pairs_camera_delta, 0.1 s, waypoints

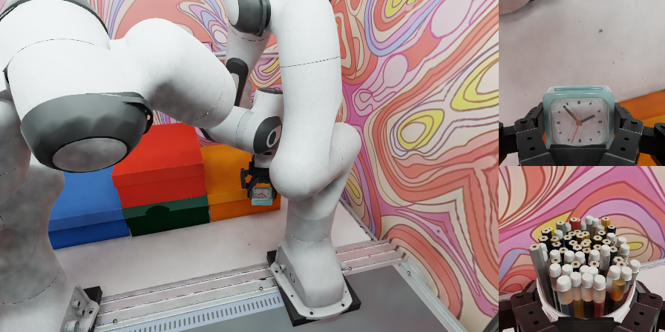R 149 -108 1048, 88 42 22, -4 53 -85, 73. L 38 90 852, -4 83 56, -100 -4 -1, 59. Camera 644, 0 -86 -52

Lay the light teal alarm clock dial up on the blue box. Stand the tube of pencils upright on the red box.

R: position x=+0 y=-13 z=+0 rotation rx=-0.9 ry=-2.9 rz=-2.3 | L: position x=-31 y=-8 z=-29 rotation rx=-1.2 ry=-5.2 rz=-2.9 grip=-23
